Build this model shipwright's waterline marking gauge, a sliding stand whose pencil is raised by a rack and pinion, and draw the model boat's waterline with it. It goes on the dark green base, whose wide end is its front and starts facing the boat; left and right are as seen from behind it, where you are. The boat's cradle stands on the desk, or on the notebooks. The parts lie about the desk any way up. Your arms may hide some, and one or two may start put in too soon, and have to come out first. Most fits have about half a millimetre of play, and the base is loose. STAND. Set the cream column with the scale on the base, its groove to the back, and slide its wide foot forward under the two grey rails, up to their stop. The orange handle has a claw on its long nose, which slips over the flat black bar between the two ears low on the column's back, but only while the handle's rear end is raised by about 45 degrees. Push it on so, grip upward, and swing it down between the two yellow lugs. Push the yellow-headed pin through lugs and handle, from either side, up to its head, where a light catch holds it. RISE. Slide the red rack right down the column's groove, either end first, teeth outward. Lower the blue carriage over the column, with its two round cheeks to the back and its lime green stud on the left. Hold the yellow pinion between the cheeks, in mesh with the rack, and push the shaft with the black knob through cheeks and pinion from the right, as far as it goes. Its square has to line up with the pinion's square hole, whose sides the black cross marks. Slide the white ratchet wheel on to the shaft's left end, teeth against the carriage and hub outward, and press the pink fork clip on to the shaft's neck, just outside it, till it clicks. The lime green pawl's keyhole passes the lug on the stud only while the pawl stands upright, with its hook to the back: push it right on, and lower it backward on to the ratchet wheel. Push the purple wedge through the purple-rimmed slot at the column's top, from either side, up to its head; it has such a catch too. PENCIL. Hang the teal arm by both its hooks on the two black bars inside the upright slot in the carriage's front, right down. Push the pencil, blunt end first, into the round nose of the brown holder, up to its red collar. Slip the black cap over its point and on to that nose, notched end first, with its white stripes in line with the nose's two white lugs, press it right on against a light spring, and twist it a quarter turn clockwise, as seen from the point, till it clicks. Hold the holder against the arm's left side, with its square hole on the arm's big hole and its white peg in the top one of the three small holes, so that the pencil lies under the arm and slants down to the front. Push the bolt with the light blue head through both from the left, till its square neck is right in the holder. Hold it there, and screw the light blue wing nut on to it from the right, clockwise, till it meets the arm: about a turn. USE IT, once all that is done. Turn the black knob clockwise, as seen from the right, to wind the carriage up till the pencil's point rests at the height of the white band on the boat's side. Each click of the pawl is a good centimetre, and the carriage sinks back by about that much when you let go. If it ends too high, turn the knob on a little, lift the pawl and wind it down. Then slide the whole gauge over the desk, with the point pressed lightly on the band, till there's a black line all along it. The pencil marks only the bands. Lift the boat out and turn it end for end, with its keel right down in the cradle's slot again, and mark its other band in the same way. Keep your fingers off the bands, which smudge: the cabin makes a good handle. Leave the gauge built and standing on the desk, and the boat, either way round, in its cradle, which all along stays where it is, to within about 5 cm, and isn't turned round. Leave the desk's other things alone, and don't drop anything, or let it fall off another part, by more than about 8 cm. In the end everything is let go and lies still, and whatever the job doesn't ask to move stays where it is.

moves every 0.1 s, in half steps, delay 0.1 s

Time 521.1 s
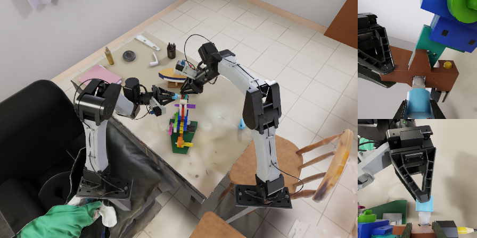C558 R498682393427569494511520597024 L491691393599506513498596470024

R508508503 L483506506
R506506503 L489506505
R503504505 L496504501
R502504502 L496504501
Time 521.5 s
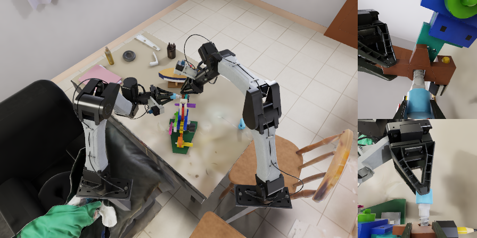C558 R499682393428570495511519597024 L489691394599506513498595470024

L498504502
hold
hold
hold
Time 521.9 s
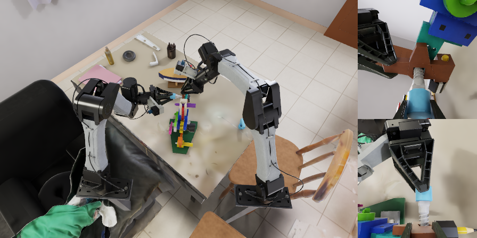C558 R499682393429570495512519597024 L489691394599506514498595470024

hold
L502502502
L504500501
L506500501
L508500501
L508500499
L510500499
L510498499
L512500498
L514500498
L514500498
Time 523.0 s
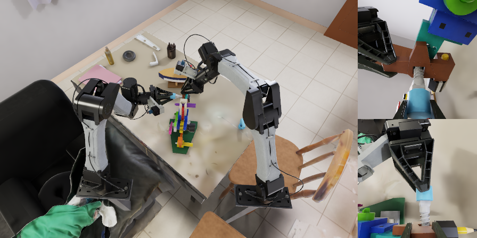C558 R499682393429570495512519597024 L489691394599507515498595470024

L512500498
L510500499
L508500499
L508500499
L508500497
L508500499
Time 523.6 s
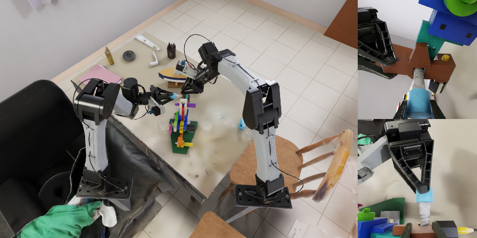C558 R499682393429570495512519597024 L490691394599507515498595470024

L506500499
hold
hold
hold
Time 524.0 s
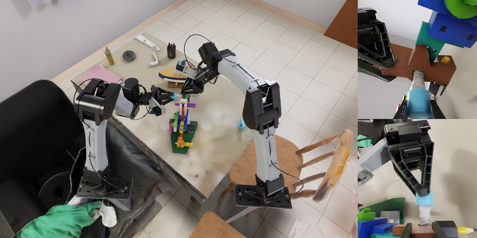C558 R499682393429570495512519597024 L491691394599507515498595470024

hold
L504500499
L506500499
L508500499
